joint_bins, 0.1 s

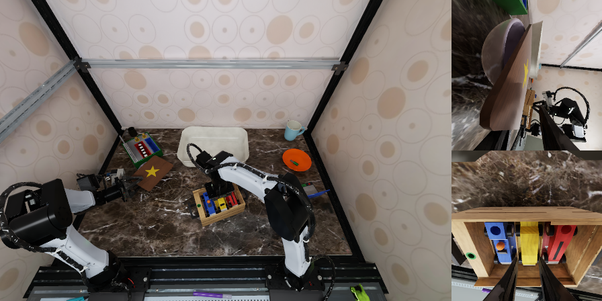R joints 46 115 92 -66 1 24, 276 -39 86, 2 0 -100, 35 -94 0, 32. L joints 29 105 38 11 73 -37, 351 312 84, 61 -76 -23, 15 -17 97, 38. Camera -58 -53 795, 64 -2 -77, -1 -100 1

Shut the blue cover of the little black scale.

124 122 123 128 127 124 10 128 129 128 128 128 128 0
